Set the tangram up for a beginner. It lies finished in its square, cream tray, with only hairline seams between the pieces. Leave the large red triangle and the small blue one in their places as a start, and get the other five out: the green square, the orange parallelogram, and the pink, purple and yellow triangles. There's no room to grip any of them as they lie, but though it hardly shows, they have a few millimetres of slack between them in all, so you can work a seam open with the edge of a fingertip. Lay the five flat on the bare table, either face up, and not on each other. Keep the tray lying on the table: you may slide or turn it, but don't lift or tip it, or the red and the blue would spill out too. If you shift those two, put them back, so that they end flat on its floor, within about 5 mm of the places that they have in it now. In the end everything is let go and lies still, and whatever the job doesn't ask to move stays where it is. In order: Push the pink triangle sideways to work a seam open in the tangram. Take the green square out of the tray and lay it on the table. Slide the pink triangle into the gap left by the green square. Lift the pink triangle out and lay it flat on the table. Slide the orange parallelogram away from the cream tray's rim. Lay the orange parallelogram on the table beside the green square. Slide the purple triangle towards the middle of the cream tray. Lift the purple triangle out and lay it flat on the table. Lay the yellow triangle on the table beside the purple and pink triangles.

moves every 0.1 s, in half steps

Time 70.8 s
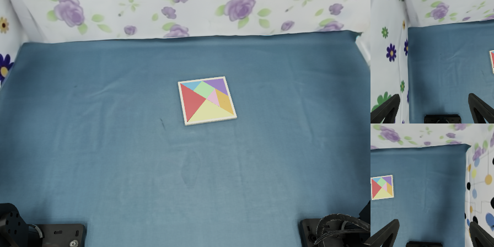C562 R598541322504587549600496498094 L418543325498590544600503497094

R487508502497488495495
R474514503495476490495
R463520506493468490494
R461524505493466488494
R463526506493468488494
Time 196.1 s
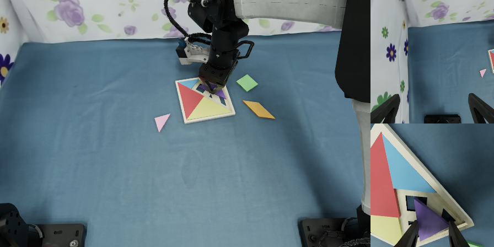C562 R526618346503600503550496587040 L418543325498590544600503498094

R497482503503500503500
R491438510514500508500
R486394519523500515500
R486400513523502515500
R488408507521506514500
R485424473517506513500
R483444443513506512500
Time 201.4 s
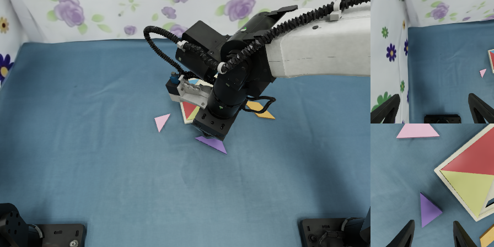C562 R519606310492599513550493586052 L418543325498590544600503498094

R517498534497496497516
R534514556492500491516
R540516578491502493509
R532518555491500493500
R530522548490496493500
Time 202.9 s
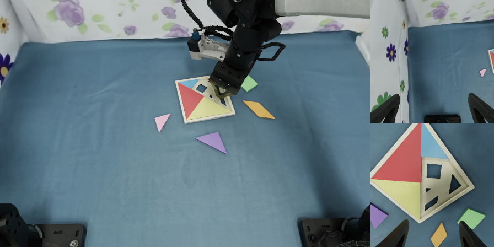C562 R530606337494599511551494586067 L418543325498590544600503498094

R509544490485494494500
R509544490485496494500
R509542490485496494500
R509540492485496494500
R509534492487496494500
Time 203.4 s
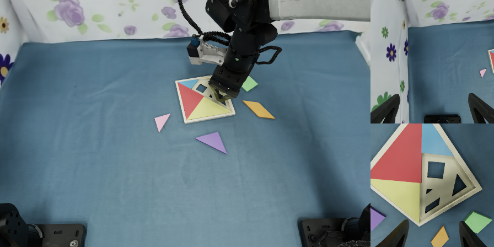C562 R531609337496600508551495586067 L418543325498590544600503498094

R506530493489496495500
R506526493488496497500
R506526493488498497500
R506524493488498497500
R508522494490498497500
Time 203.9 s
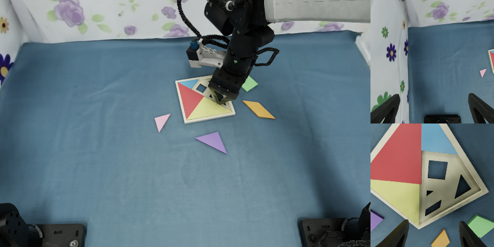C562 R531612336497600505550497587067 L418543325498590544600503498094

R506512495494498498500
R502502499
hold
hold
hold
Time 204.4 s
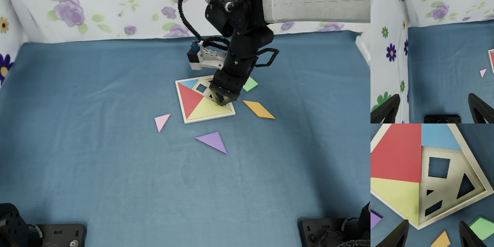C562 R531613336497600503549499587067 L418543325498590544600503498094

hold
R501510498499500498500
R503516497497500497500
R504520495495500496500
R503516497
R503516497497500497500
R503514497497500497500
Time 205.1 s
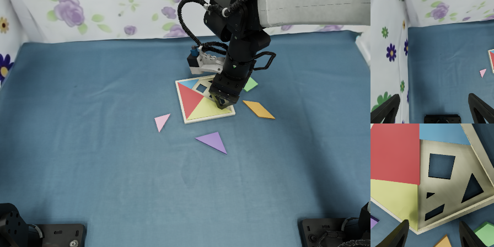C562 R532616335499600500549500587067 L418543325498590544600503498094

R504518495495500496500
R503514497
R502508499
R502506499
R501506498
R502504499
R502504499
R502506499
R501504498
R502504499
R502504499
R501504498
R501504498
R501504498
R501504498
R500510492498500499494
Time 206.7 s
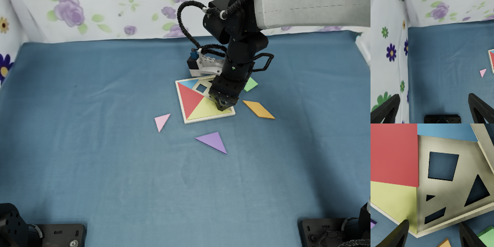C562 R532617335500600498549501587067 L418543325498590544600503498094

R498516485494500498494
R501516490494500498488
R504516495494500500490
R504516495494500498489
R502516492494500498493
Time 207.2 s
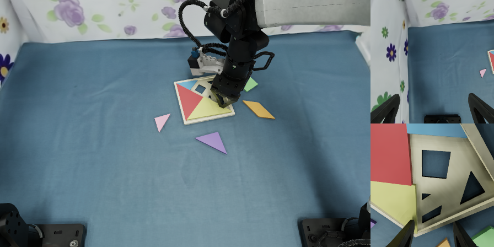C562 R532617336499600498550502587051 L418543325498590544600503498094

R502516492
R501516490
R501516490
R501516490
R494470500507498506500
R487424511519498514500
R486406513522498517500
R483390514528498518500
R479414508523490515519
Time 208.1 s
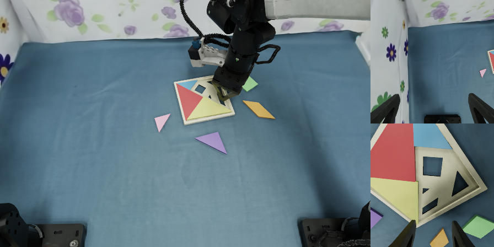C562 R532610337495600504550499587052 L418543325498590544600503498094

R478448498514482508519
R473472492512470503508
R467474491512460501500
R463474490515452500500
R464474494515448498500
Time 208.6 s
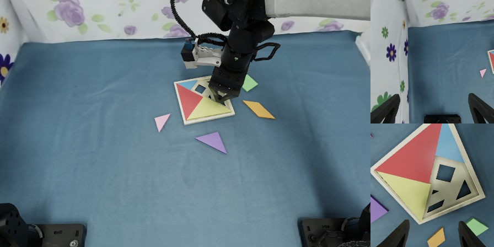C562 R528608335493600506533497594066 L418543325498590544600503498094

R465474498517448499500
R466474501518448497500
R466474503520448497500
R465476505520448497500
R469484506518450497500
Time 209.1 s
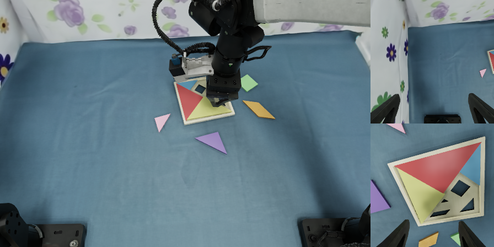C562 R523608332494600508503493600066 L418543325498590544600503498094

R474490509516450496500
R480500511512464495500
R486504513509476496500
R487502511509486498500
R488498511508492500500
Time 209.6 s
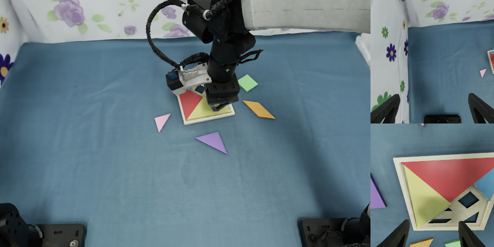C562 R522611332496600506486494599066 L418543325498590544600503498094

R487496511508494500500
R487500511506496500500
R487502511506496500500
R487496511508496500500
R486488513510496503500
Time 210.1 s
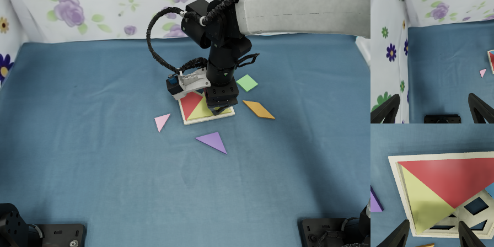C562 R522615331498600503485497599066 L418543325498590544600503498094

R486482513512496503500
R484482512512496503500
R484482512512496503500
R484482512512496503500
R486482513509498505500
R488484513509498505500
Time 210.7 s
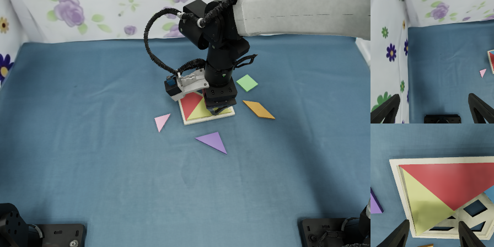C562 R521615331499600505484495599066 L418543325498590544600503498094

R492484512507500504500
R493486510505500504500
R494486507
R497488503
R500492500
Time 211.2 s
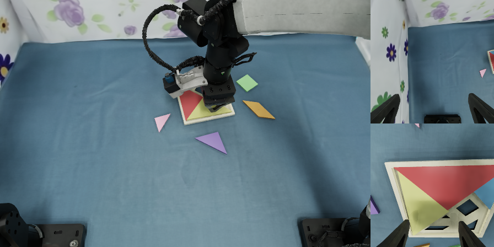C562 R521614333497600507484493598066 L418543325498590544600503498094

R500492500
R500492500
R500492500
R500494500
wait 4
R499506496499498498500
R498510493499496498500
R496516491497494497500
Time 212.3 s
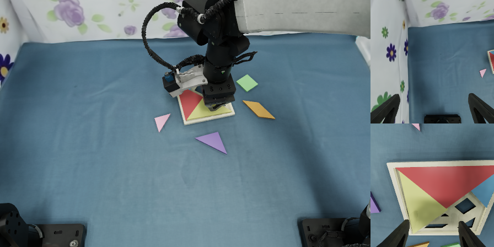C562 R520613333497600508483492598066 L418543325498590544600503498094

R495518490495492496500
R498518491495494496500
R500518494495496496500
R502520492495498496500
R502520492495500496500
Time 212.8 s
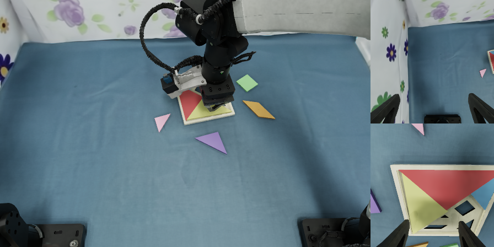C562 R519613332497600508480491598066 L418543325498590544600503498094

R504520493495500496500
R504520493495500496500
R504520493495500496500
R504518493495500496500
R504518493495500496500
R504518493
R504514495
R501508496
R501504496
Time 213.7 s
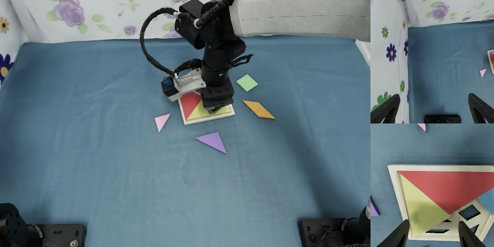C562 R520615332498600506480493598066 L418543325498590544600503498094

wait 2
R503504497
R504506495499504498500
R504506495
R504506495
R506506495
R505506497
R505506497
R505504497
R505502497
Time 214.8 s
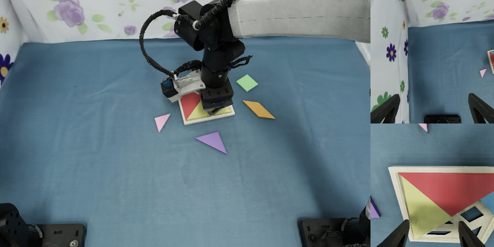C562 R520615331499600506481494598066 L418543325498590544600503498094

R504500499
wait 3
R503498503
R507498504500502500500
R507498504
R505498504
R503498503
R503498503
R503498503
R503498503
R503498503
R503498503
R501498502
R503498503
R501498502
hold
hold
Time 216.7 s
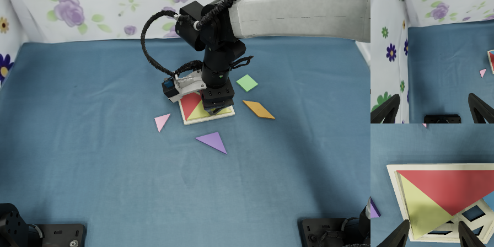C562 R520616331499600506482494598066 L418543325498590544600503498094

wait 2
R501504498
R503510497499500498500
R503516497497500497500
R504518495
R504518495
R503514497
R501512498
R501510498
R501510498
R501510498
R501510498
R501510498
R500510500
R500510500
R501510498
R501510498
R500510500
R500508500
R500508500
R500508500
R500508500
R500508500
R494474507505500504500
R488440513514500510500
R488442513514500510500
R490444512514500510500
R487450509512500510495
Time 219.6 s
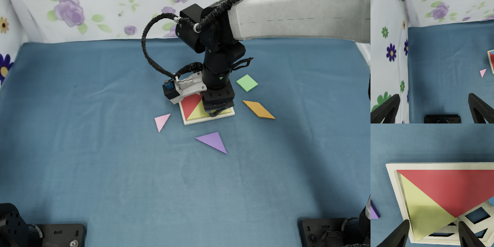C562 R521617331500600505482495598064 L418543325498590544600503498094

R484456506510498509495
R486464504509498507494
R486468506507498506494
R488472507507498504495
R488476507505498504500
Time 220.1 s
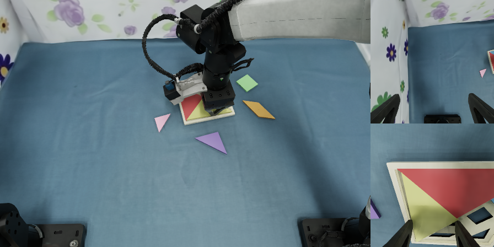C562 R521617330500600505482496598056 L418543325498590544600503498094

R488482505
R491488504503498503500
R491488504
R491488504
R489488503
R489488503
R491488504
R491488504
R493488504
R493490504
R493490504
R493490504
R493490504
R493490504
R494490505
R494490505
R494490505
R494490505
R496492505
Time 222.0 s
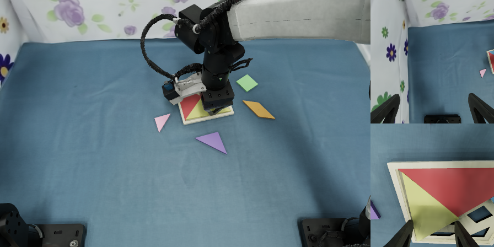C562 R520617331500600506481495598055 L418543325498590544600503498094

R497494503
R499494502
R500496500
R500496500
R500496500
R500496500
R502496499
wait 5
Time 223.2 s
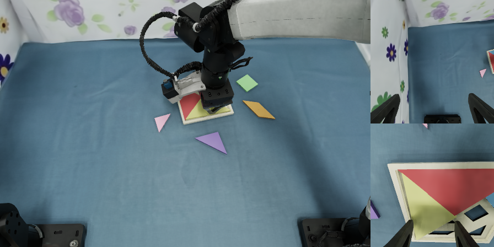C562 R520616331499600506481493598055 L418543325498590544600503498094

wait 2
R501504496
R501504496
R501500502
R502498509
R502498509
R500498508
R503504503
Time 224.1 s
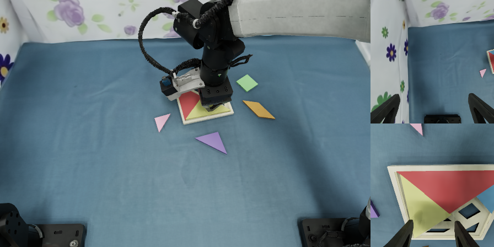C562 R519614332498600508481492598055 L418543325498590544600503498094

R506506500
R507508498
R507508498
R507508498
R507508498
R507512496
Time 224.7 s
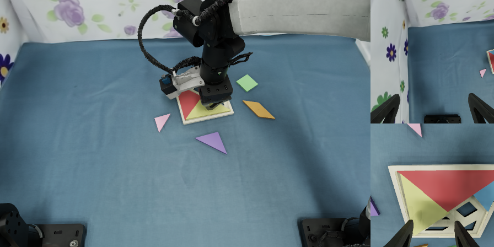C562 R519614333498600508481492598055 L418543325498590544600503498094

R507512498
R505512497
R502512499
R502510499
R501506498
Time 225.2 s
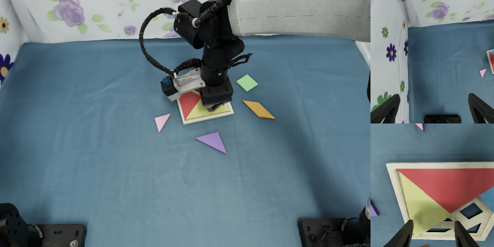C562 R520615332499600506481494598055 L418543325498590544600503498094

hold
hold
hold
R497502497500498500500
R493506494
R493504494
R493504494
R495504494
R495504494
R495504494
R495504494
R497504497
R497504497
R497504497
R499504498
R499504498
R500504500
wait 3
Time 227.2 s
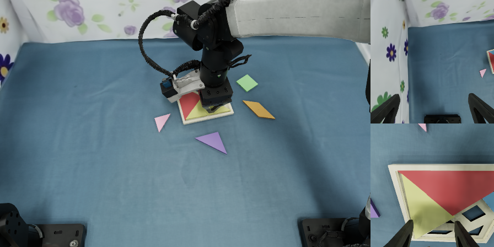C562 R519616332500600506480494598055 L418543325498590544600503498094

hold
hold
hold
hold
hold
hold
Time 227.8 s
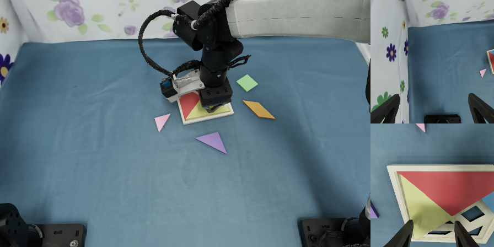C562 R519616332499600506480494598055 L418543325498590544600503498094

R500500500500498500510
R501500498498498499510
R500500500500500500506
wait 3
R502504499498500499500
R503510497
R504516495495500496500
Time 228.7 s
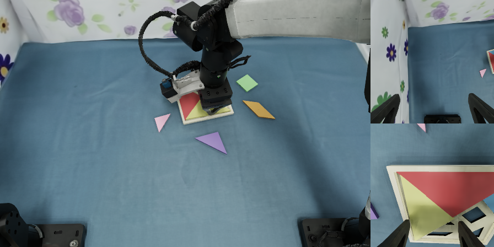C562 R519616332499600505480495598065 L418543325498590544600503498094

R506520495495500496500
R503514497
R502506499
R502506499
R502506499
R502506499
R502506499
R502506499
R502506499
R501506498
R501506498
R501506498
R501506498
R501504498
R501504496498500499495
R502506494498500499495
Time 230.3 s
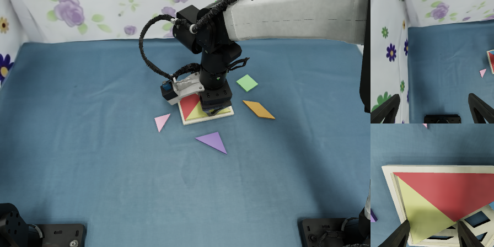C562 R519618331500600504480496598062 L418543325498590544600503498094

R502506494498500499494
R502506494498500499494
R504506495498500499494
R503506497499500498494
R500492500502500501495
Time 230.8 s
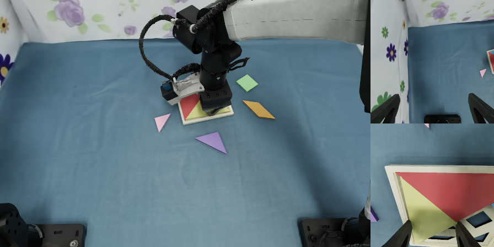C562 R519618331500600504480496598058 L418543325498590544600503498094

R497478503505500504495
R497480503505500504507
R497480503505500504500
R497480503505500504500
R497480503505500504500
R497480503505500504500
R498480501
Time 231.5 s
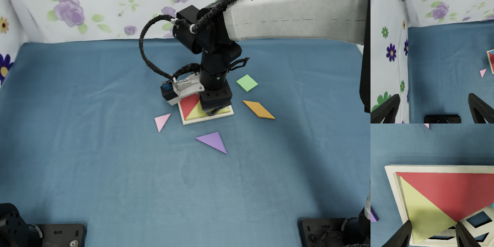C562 R520618331500600504480496598058 L418543325498590544600503498094

R498480501
R497482503
R497482503
R497482503
R497482503
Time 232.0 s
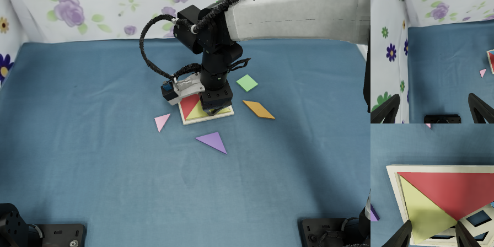C562 R520617331499600505480495598058 L418543325498590544600503498094

R497484503
R499492502
R499498502
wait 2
R499490504502500501500
R496480505503500503500
R493448510510500509500
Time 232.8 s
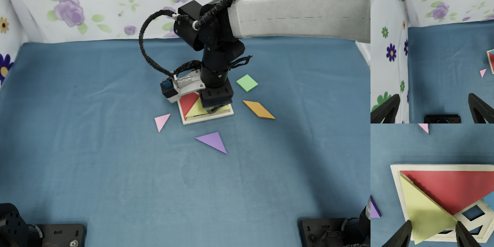C562 R519615331498600506480493598058 L418543325498590544600503498094

R490418514517500513500
R488432507515502513500
R490462499507506506500
R478496469
R464514444494504498500
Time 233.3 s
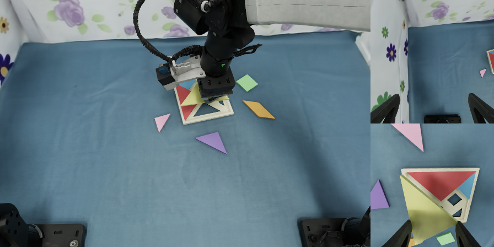C562 R516604330491599514481484597058 L418543325498590544600503498094

R459514432494502498500
R458510428496502501500
R457500433499504504500
R454496441501504504500
R451496440501504504500
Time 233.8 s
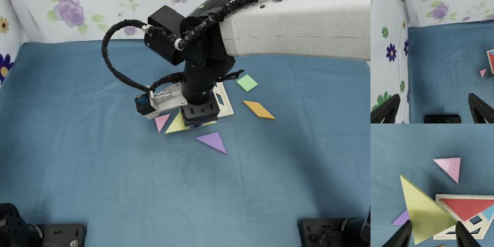C562 R507606316492599511476488596058 L418543325498590544600503498094

R449500438499504504500
R454502441499504504500
R459508447497510503500
R464514452496514501500
R482530470495514496500
